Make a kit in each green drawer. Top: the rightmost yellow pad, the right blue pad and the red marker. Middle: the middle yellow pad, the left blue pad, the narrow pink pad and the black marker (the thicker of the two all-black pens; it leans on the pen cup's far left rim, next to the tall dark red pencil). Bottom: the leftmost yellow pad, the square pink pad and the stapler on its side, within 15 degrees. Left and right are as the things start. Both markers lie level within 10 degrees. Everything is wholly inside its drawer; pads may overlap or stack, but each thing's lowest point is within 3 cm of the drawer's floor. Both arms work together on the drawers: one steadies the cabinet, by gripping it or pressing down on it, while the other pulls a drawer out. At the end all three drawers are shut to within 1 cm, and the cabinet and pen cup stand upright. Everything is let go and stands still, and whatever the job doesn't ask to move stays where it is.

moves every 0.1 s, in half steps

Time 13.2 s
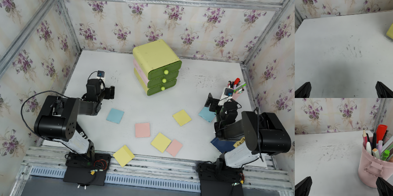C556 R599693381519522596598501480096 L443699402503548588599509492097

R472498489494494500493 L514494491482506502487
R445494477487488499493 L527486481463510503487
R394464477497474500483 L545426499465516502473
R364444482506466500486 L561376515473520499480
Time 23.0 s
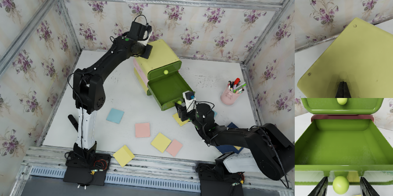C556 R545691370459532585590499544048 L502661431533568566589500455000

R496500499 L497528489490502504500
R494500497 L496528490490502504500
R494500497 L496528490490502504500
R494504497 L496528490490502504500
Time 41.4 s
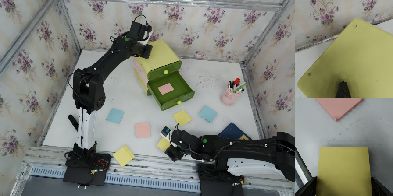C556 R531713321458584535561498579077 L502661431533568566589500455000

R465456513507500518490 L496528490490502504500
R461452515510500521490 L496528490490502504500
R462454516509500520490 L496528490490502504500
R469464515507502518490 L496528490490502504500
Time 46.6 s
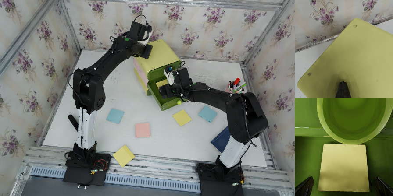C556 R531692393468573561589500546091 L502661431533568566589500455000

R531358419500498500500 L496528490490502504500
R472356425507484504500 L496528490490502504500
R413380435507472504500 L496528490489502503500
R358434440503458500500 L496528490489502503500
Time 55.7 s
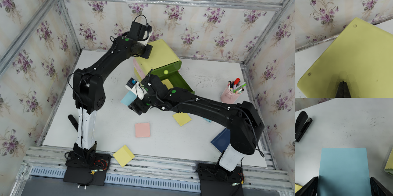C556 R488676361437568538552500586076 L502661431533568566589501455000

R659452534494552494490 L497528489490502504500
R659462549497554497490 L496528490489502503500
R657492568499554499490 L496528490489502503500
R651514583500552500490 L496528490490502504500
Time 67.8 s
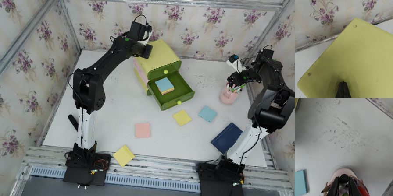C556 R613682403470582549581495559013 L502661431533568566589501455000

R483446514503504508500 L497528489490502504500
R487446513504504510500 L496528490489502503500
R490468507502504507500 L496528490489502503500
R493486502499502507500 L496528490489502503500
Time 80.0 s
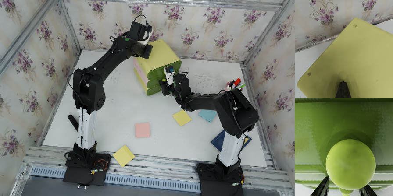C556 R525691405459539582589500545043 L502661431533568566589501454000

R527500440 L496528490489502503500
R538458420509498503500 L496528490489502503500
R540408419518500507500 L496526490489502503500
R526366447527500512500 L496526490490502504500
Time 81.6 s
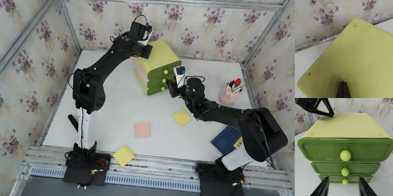C556 R532672392456525586589499546043 L502661431533568566589501454000

L496526490489502503500
L496526490489502503500
L496526490489502503500
R493508527496502499500 L497526492489502503500
R485516553491504497500 L496528490489502503500
R477516567491504497500 L496526490489500503500
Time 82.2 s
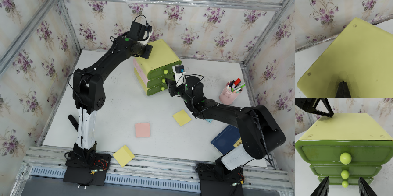C556 R531672395456526586589499546043 L502661431533568566589501454000

R475516565494502497500 L496526490489502503500
R480512555 L496526490490502504500
R480508553 L496528490489502503500
R484504540 L496526490489502503500
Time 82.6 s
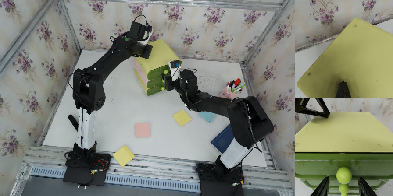C556 R527674403457527586589499545043 L502661431533568566589501454000

R489504526 L496528490489502503500
R495504514 L496528490489502503500
R496506513 L496526490490502504500
R496506513499500501460 L496526490489502503500
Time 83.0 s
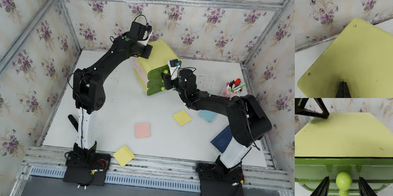C556 R527674404457528586589499545032 L502661431533568566589501454000

R496504513499500501460 L496526490489502503500
R496504510499500501478 L496526490490500504500
R497504506499500501479 L496526490489502503500
R497504506499500501479 L497528492489502503500
R512504476 L497526492489502503500
R528504446 L496528490489502503500
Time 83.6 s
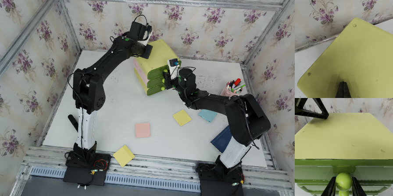C556 R527674404457527586589499545023 L502661431533568566589501454000

R544508412497500500490 L496526490490502504500
R554510390496502499490 L496528490490500504500
R556512387494502497490 L497526492490500504500
R555514389494502497490 L494526492490500504500
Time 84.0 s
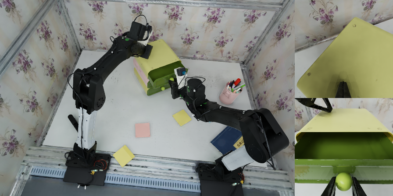C556 R534674391457528586589499545023 L502661431533568565589500454000

R556514393494504497490 L494526492490500504500
R554512396496504499490 L494526492490500504500
R547506412497504500490 L494528492490500504500
R539500426501504501490 L494526492490500504500
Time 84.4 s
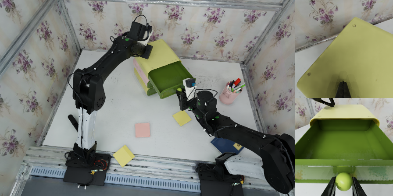C556 R542674374457528585589499546023 L502661431533568565589500454000

R523498456 L494526492490500504500
R514498477 L494526492490500504500
R507498490 L494526492490500504500
R507498493 L496528493490500504500
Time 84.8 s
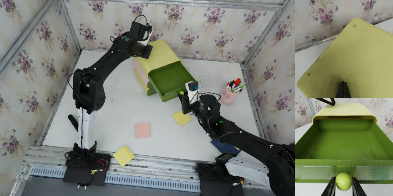C556 R544674370457529585589499545023 L502661431533568565589500454000

R507498493 L496526493490500504500
R507496493 L496526493490500504500
R506498494 L494526492490500504500
R504498496 L496526493490500504500
R504498499 L496526493490500504500
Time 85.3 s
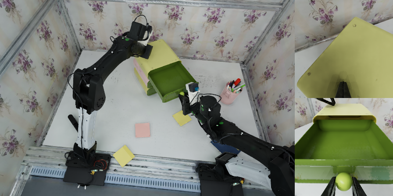C556 R544674369457528586589499545023 L502661431533568565589500454000

R504498501 L494526492490500504500
R503498503 L494526492490500504500
R503498503 L496526493490500504500
R503498503 L496526493490500504500
R503498503 L496528493490500504500
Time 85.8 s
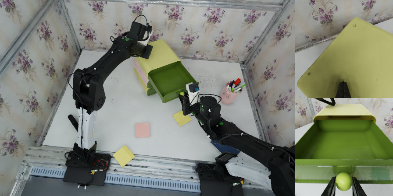C556 R544674369457528586589499545023 L502661431534568565589500454000

R503498503 L496526493490500504500
R501498501 L494526492490500504500
L494526492490500504500
L496528493490500504500
R501498501500500500527 L491496483486496503500
R501498501500500500527 L488464475482492505500
R499498501500500500523 L458446448480480500514
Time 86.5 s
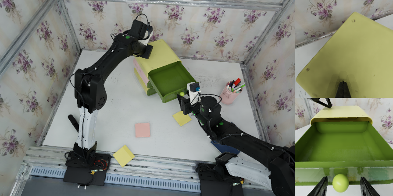C556 R545673369459527587591499542048 L502662429532572562589500454000

R491504497499494499500 L430430429486468495508
R490506496496492499500 L393442407489456492512
R490506496496492499500 L366452394489448492506
R501518462487488493505 L359464399493444490514
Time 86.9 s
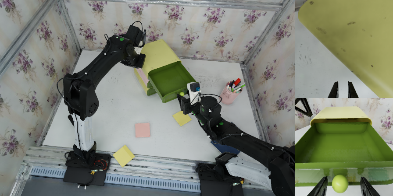C556 R545673370459526588591500542048 L491665409521586546594495465015

R516532432479488488505 L363454426507440487509
R527580426466488481527 L369448442517440486513
R530638437450488471524 L376452449520440486509
R529696453434488461532 L382464452521442487513
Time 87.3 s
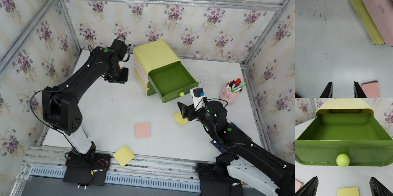C556 R549678361457537582589500546081 L468674385506595532600496493033

R532712456429490459520 L383478454521444487508
R529678456440490467511 L385488455521446490513
R525638460452490475500 L388494458521448493509
R512576473473492485500 L391498461521452493512
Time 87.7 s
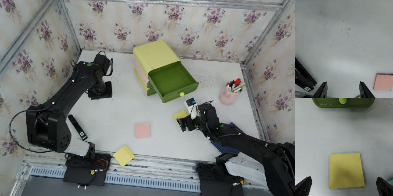C556 R554706356465568564588500548096 L448682367498598521598498518049

R504540482486492492500 L391506461521454495508
R500516486493494496500 L391510461520456497506
R501512487494496497500 L391512461520458500500
R501512487494496497500 L388514463520460503500
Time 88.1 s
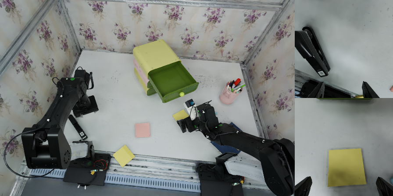C556 R554708356465570562587500549096 L433691352495599510592501540056

R501512487494496497500 L384516465520460505500
R503512489494496497500 L394510477520462508500
R501510490 L402504489521466512500
R501508493 L428486519527482515500
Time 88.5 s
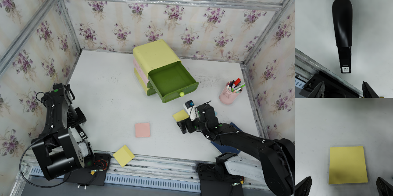C556 R554709355465572560586500550096 L420699337497600499579503561056

R501504496 L445474542533494518500
L456466557536500521500
L458466560536500521500
L458466560536498521500
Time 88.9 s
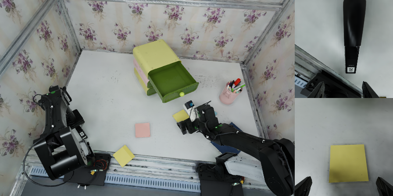C556 R554709354465572559586500551096 L418700335498600498578503563056

L460466559536498521500
L461468557533498521500
L464474551529498517500
L472480543521498512500
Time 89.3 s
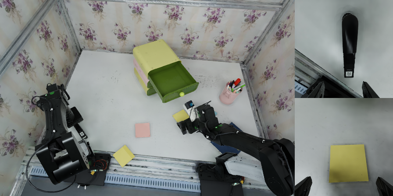C556 R554709354465572559586500551096 L415697339493599508577500563056

L479490530514498508500
L489494520509500506500
L493496510504500504500
L496498504
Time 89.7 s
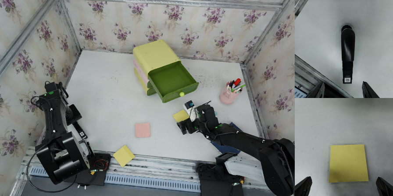C556 R554709354465572559586500551096 L413696342491599513577499563056

hold
hold
hold
hold
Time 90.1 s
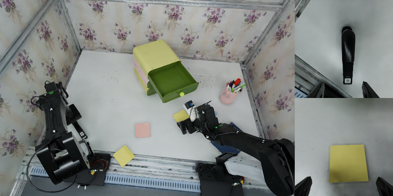C556 R554709354465572559586500551096 L413696342490599513577500564056

R502508516501496501500 L499528516
R503518528501492501500 L499556533
R500518525500492500500 L499554530
R492504517504492501500 L503540517
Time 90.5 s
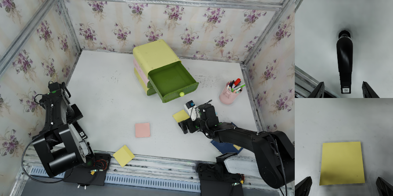C556 R556713356466575557587501550096 L413701345490599511578500563056

R482496521511492503500 L496532516506494503500
R482504527514494505500 L495544517509496503500
R485520519510496504500 L499560510
R489526511506496503500 L500564506
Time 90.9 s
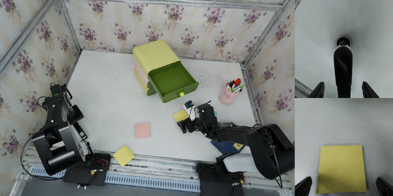C556 R555715358464573559586501552096 L412706348488598515577500563056

R490520507504498501500 L504564496499498499500
R490516507504498501500 L510566487496498496500
R492510506 L510548487496498496500
R493506502 L507530493
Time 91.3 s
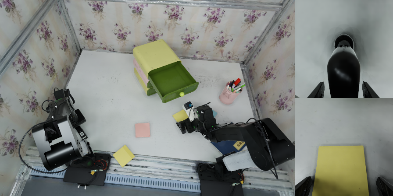C556 R555718359464572560586500552096 L412714347489599513577500563056

R496506499 L504516496
R496508496 L506514494
R496508496 L507516490496498496460
R494506497 L508516489496498496460
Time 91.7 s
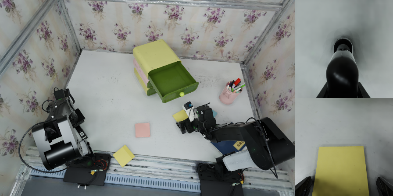C556 R555718359463571560585500552096 L412714347488598514577500563031

R497506497 L508514489496498496462
R499506496 L508512489496498496476
R501506496 L508512489496498496476
R501506496 L508512489496498496476
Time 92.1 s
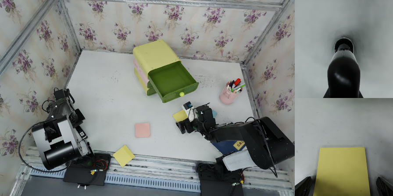C556 R554718359463571560585500552096 L412714347488598514577500563024

R501506496 L507512490
R501506496 L508512489
R501506496 L507512490
R501506496 L507512490
R501506496 L508512489
R501506496 L508512489
R501506496 L508512489
R501506496 L507512490
R501506496 L508512489
R501506496 L507512490
R501506496 L507512490
R501506496 L508512489
R501506496 L507512490
R501506496496500499460 L504500487483498512490
R501506496496500499460 L501488484471498527490
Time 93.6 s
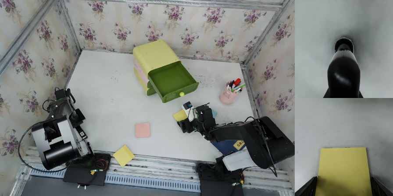C556 R554718359463570560585500553077 L412714348486598512578504563024

R503506494496500499460 L488482472457490547490
R503506494496500499460 L473478459449482562490
R504506496496500499460 L468478458447482566490
R503506494496500499460 L465476455446484567490
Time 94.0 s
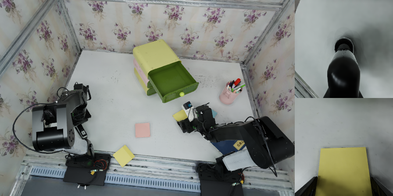C556 R554718359463571560585500553077 L412714348462592492572535560024

R503506494 L467476454446488567490
R503506494 L468474455447490566490
R507480490 L475480468451496562490
R508454486 L483486480454498556490
